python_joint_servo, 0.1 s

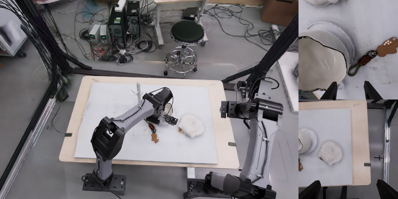R joints -14 77 99 -84 -5 -11, 278 -309 335, 47 -1 -88, -3 -100 0, 92. L joints -39 109 90 -58 -3 72, 325 13 133, 20 -9 -98, -91 35 -21, 44. Camera -104 34 1022, 52 2 -85, 5 -100 0
right.servo_j([-0.245, 1.346, 1.722, -1.460, -0.092, -0.191])
right.gripper.move(0.092)
left.servo_j([-0.681, 1.903, 1.563, -1.014, -0.046, 1.260])
left.gripper.move(0.044)

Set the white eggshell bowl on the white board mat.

left.servo_j([-0.687, 1.920, 1.591, -1.031, -0.048, 1.275])
